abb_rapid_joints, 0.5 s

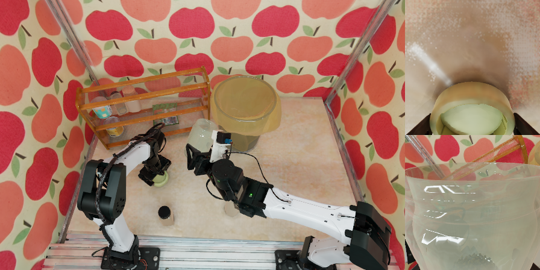R joints 63 85 60 12 32 37, 285 63 295, 86 49 -16, 36 -80 -49, 78. L joints -11 104 65 -52 1 -65, 308 246 25, -1 -2 -100, 81 -58 0, 80. Camera -97 33 919, 57 3 -82, 2 -100 -2
T_ROB_R: MoveAbsJ [63.3,84.8,60.4,11.5,32.3,36.8], vmax, fine, tool0;
T_ROB_R: g_MoveTo 77.6;
T_ROB_L: MoveAbsJ [-10.6,104.0,65.2,-52.2,0.8,-65.0], vmax, fine, tool0;
T_ROB_L: g_MoveTo 80.1;

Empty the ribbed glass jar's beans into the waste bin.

T_ROB_R: MoveAbsJ [45.9,78.6,74.3,-6.1,4.7,48.1], vmax, fine, tool0;
T_ROB_R: g_MoveTo 60.7;
T_ROB_L: MoveAbsJ [-10.6,104.1,64.6,-51.2,0.1,-63.9], vmax, fine, tool0;
T_ROB_L: g_MoveTo 96.0;
